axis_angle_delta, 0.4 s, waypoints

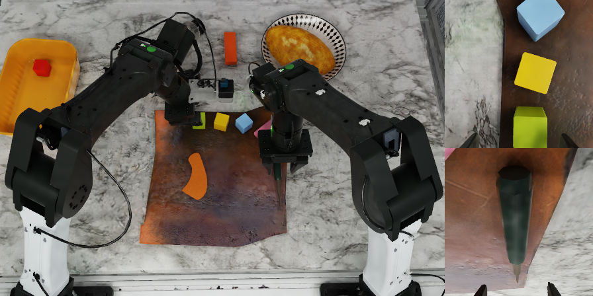R 266 -138 51, -34 -3 -94, 1 -100 3, 43. L 401 39 61, 5 -39 -92, -100 0 -5, 60. Camera 4 3 863, 36 -2 -93, -1 -100 2

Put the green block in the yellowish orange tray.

right position: 0.2 0.1 2.1; rotation: 0.52 -0.85 0.00 2.1; gripper: 4.3
left position: -0.9 0.2 -3.6; rotation: 0.45 0.88 -0.15 3.6; gripper: 6.3
